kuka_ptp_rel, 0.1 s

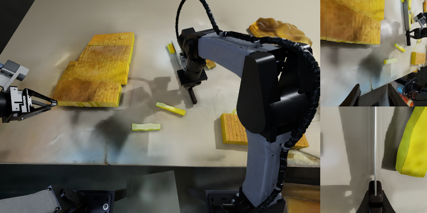R joints 18 129 100 -58 3 4, 427 -122 20, 8 -2 -100, 23 -97 4, 16. L joints 38 87 71 -78 42 32, 260 311 177, 38 -56 -74, 1 -79 61, 42. Camera 64 -7 557, 45 1 -89, 0 -100 -1

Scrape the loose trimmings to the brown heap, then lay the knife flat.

R: PTP_REL {A1 -0.08, A2 0.03, A3 0.05, A4 -0.11, A5 -0.13, A6 -0.10}
R: GRIP(0.0)
L: GRIP(42.0)
